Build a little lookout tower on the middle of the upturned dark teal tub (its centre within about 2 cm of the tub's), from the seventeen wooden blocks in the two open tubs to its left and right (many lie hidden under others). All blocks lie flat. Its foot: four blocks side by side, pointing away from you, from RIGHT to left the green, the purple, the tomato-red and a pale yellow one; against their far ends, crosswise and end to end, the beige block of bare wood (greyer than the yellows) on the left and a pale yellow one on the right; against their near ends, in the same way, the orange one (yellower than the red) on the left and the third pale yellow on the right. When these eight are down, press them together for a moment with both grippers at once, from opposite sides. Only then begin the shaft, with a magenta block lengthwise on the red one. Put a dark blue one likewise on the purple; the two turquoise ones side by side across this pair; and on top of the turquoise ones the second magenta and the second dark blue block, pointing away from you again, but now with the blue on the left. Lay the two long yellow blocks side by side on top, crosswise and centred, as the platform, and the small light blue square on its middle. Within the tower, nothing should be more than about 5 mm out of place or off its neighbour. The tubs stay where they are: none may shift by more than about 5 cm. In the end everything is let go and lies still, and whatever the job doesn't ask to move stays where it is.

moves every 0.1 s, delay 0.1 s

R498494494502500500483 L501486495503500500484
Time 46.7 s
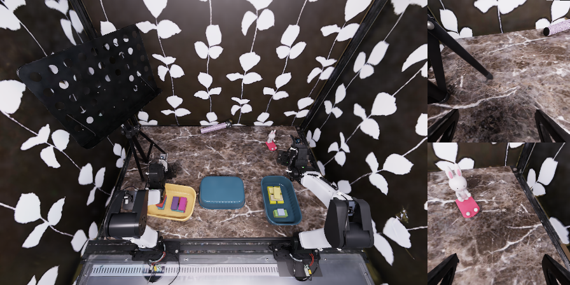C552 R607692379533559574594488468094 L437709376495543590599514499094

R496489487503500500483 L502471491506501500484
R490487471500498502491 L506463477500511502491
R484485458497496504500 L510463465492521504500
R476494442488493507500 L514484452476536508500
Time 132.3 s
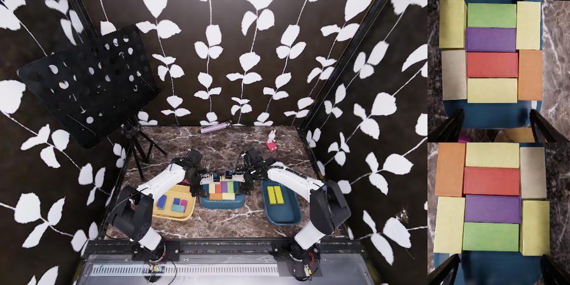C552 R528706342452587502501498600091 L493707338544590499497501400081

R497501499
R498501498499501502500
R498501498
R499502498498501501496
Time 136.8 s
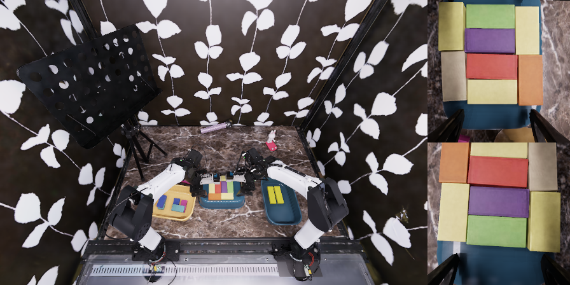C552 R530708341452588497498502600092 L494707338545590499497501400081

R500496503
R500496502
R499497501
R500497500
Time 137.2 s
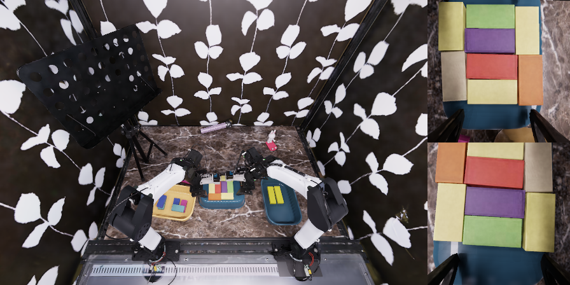C552 R529708343452588498497500600092 L494707338545590499497501400081

R500498500
hold
R500498499
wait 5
R499499499
R497498499
R496498499
R496498499
R496498499
R495499499
R495499499501501501500
R495499499
R496499500
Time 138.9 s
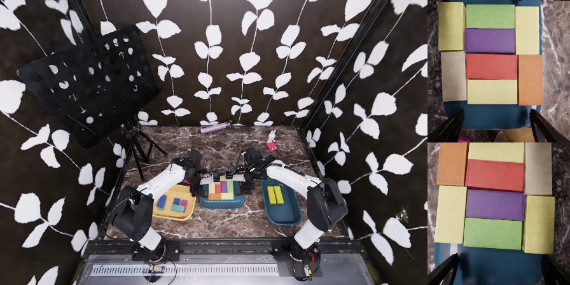C552 R529707343452588498496500600092 L494707338545590499497501400081

R497499500
R497500499
R497500499
R498500499
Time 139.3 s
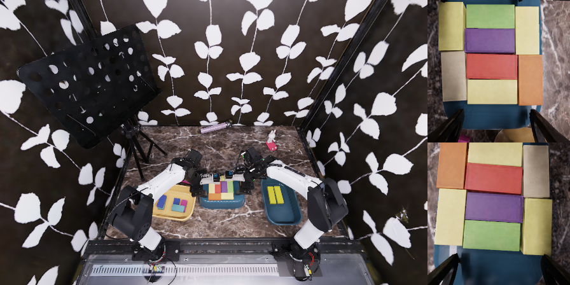C552 R528707343452588499497499600092 L494707338545590499497501400081

hold
hold
R501502499
R501502498
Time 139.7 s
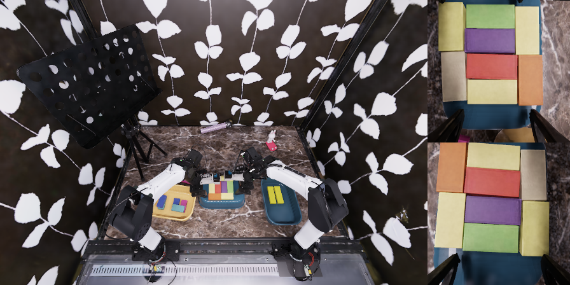C552 R528706343451587500498499600092 L494707338545590499497501400081

R501502499
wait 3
R502500501
R504500503
R505500504499500499500
R507499505
R506500504497499498500
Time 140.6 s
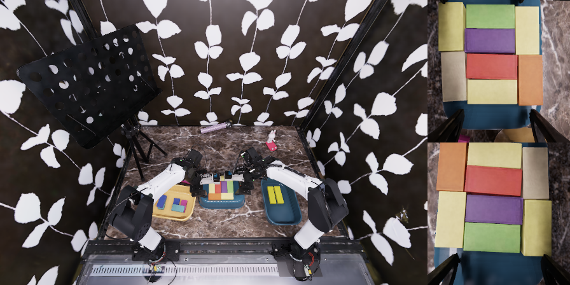C552 R528707342452587500498499600092 L494707338545590499497501400081

R505499505496499497500
R502500505496499496500
R502504503495499496500
R504507500494499495500
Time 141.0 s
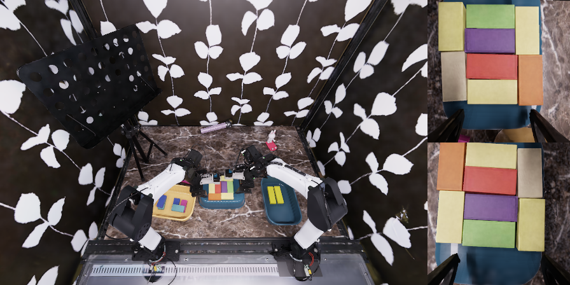C552 R528705344453588499498501600092 L494707338545590499497501400081

R504507500494499495500
R502506501495499496500
R502506501496499497500
R502506501497499497500
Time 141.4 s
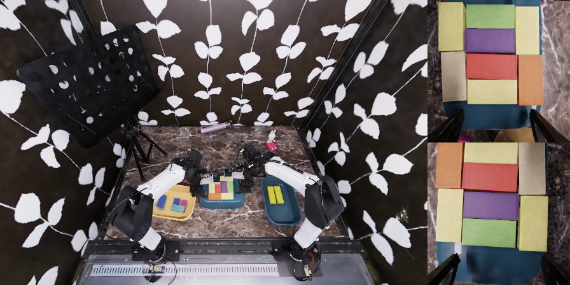C552 R529706344455589495498504600092 L494707338545590499497501400081

R502505501497499497500
R502504502498500498500
R502504502
R502504502
